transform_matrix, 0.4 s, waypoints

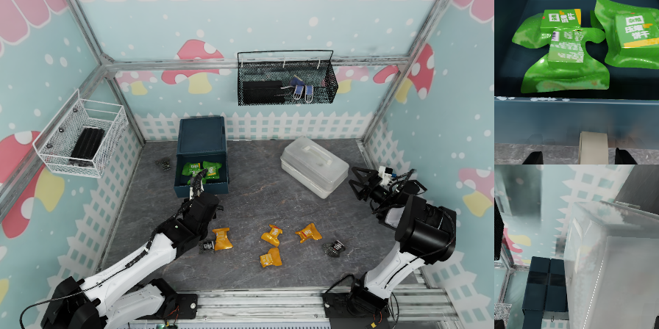R 413 -373 143, 81 58 -9, 4 -21 -98, 90. L 301 204 174, 86 14 -50, 14 -99 -4, 45. Camera -119 45 883, 63 0 -78, -1 -100 0
right matrix: 0.583 0.041 0.811 0.413 -0.788 -0.214 0.577 -0.373 0.197 -0.976 -0.092 0.143; gripper: 0.090
left matrix: 0.500 0.136 0.855 0.301 0.035 -0.990 0.137 0.204 0.865 -0.038 -0.500 0.174; gripper: 0.045

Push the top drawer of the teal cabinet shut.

right matrix: 0.584 0.041 0.810 0.412 -0.787 -0.214 0.578 -0.373 0.197 -0.976 -0.093 0.143
left matrix: 0.504 0.093 0.859 0.401 0.040 -0.996 0.084 0.204 0.863 -0.008 -0.505 0.188; gripper: 0.044
